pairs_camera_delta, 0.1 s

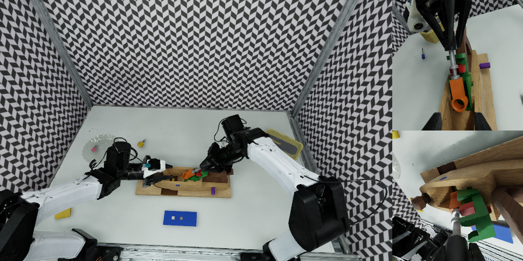R 32 130 750, -65 46 60, 68 70 21, 21. L -98 149 742, 92 8 38, 8 92 -37, 33. Camera 817, 1 -65 -76

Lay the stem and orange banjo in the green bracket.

R: position x=+3 y=+0 z=+0 rotation rx=+0.4 ry=-0.3 rz=-0.1 grip=-21 | L: grip=+1
